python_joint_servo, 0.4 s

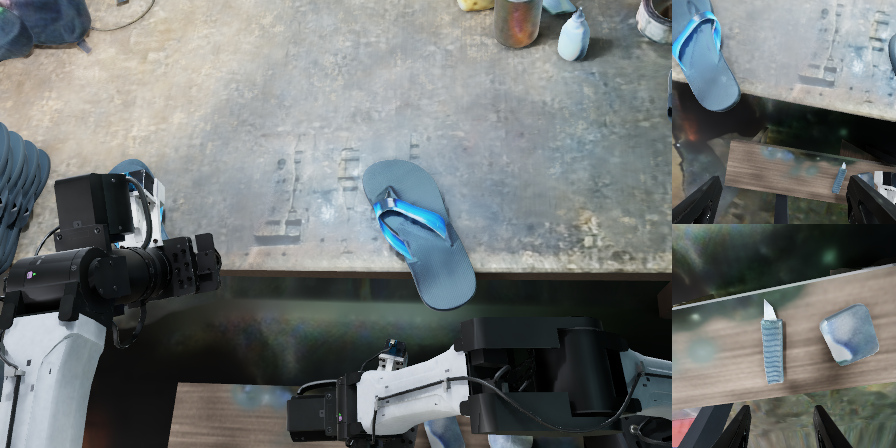R joints 76 133 83 -40 0 105, 95 84 101, 0 1 -100, -48 -88 -1, 46. L joints -10 81 78 -63 0 -2, 320 254 380, 39 -6 -92, -15 -99 0, 91. Camera -9 -4 1031, 44 7 -90, -25 -95 -20
right.servo_j([1.330, 2.320, 1.455, -0.701, -0.002, 1.829])
right.gripper.move(0.046)
left.servo_j([-0.178, 1.420, 1.360, -1.108, -0.006, -0.033])
left.gripper.move(0.091)

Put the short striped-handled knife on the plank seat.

right.servo_j([1.329, 2.180, 1.380, -0.790, 0.001, 1.829])
left.gripper.move(0.092)
